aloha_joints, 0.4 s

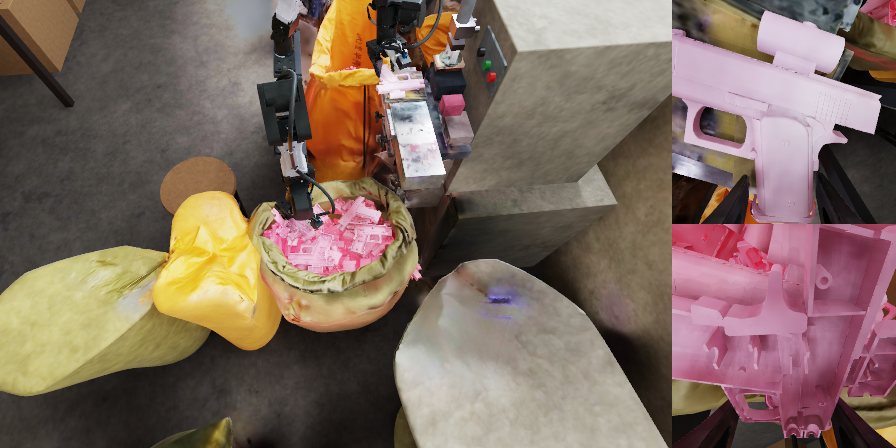R joints -83 132 31 6 12 -34, -9 -360 -230, -21 6 -98, -72 -68 12, 64. L joints -31 106 82 -58 7 38, 313 -41 33, 6 -17 -98, -94 -35 0, 46. Camera 91 -946 811, 3 45 -89, 100 -8 0
[-0.542, 1.857, 1.433, -1.010, 0.125, 0.663, 0.50, -1.445, 2.299, 0.538, 0.100, 0.209, -0.601, 0.70]

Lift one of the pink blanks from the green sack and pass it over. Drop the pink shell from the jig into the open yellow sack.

[-0.539, 1.851, 1.484, -1.066, 0.136, 0.664, 0.20, -1.442, 2.225, 0.520, 0.039, 0.208, -0.599, 0.46]
